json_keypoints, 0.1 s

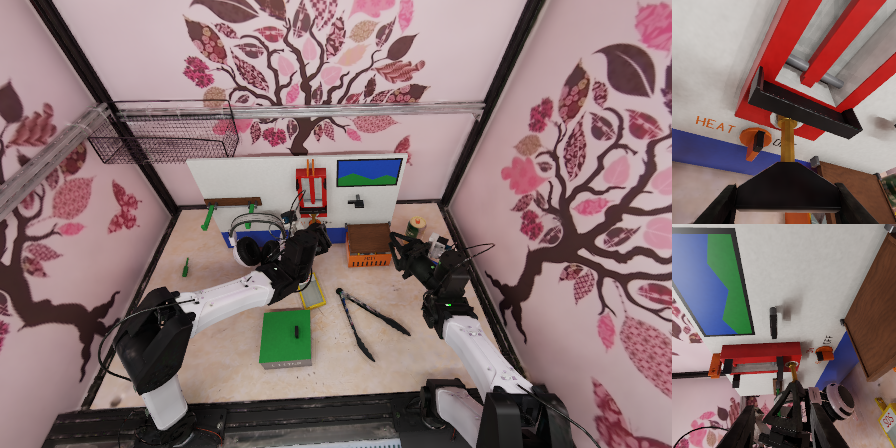R 361 -242 245, 88 46 -8, -7 -3 -100, 37. L 440 -17 207, 94 -18 -28, -2 -87 49, 62. Camera -73 -51 817, 66 -4 -75, -5 -100 1
{"right": {"points": [254.9, -297.5, 254.4, 363.0, -241.3, 273.5, 359.0, -243.0, 216.9]}, "left": {"points": [326.7, 4.8, 240.6, 438.8, -52.7, 226.6, 440.7, 18.5, 186.9]}}

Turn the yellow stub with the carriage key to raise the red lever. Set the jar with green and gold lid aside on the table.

{"right": {"points": [255.0, -297.5, 254.5, 363.1, -241.4, 273.4, 359.0, -242.9, 217.1]}, "left": {"points": [319.6, 5.5, 238.4, 431.6, -42.9, 216.9, 432.5, 11.6, 187.7]}}
